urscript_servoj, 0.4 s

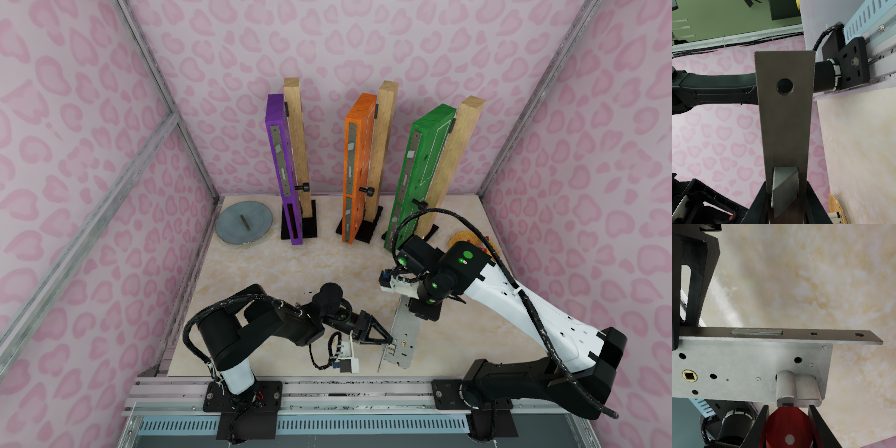R joints 45 76 78 -85 2 -23, 168 -148 204, 9 6 -99, 92 -39 6, 26. L joints -53 99 30 60 60 107, 103 -72 146, -39 -92 -9, 15 3 -99, 20. Camera -111 59 883, 63 0 -78, -1 -100 0
servoj([0.7779, 1.3327, 1.3643, -1.4881, 0.0278, -0.3993]) # right
rq_move(185) # right
servoj([-0.9195, 1.7294, 0.5196, 1.0409, 1.0498, 1.8634]) # left
rq_move(201) # left

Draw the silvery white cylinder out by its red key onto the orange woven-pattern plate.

servoj([0.7781, 1.3272, 1.3886, -1.5006, 0.0224, -0.3985]) # right
rq_move(255) # right
servoj([-0.9212, 1.7361, 0.5120, 1.0081, 1.0370, 1.8550]) # left
rq_move(255) # left
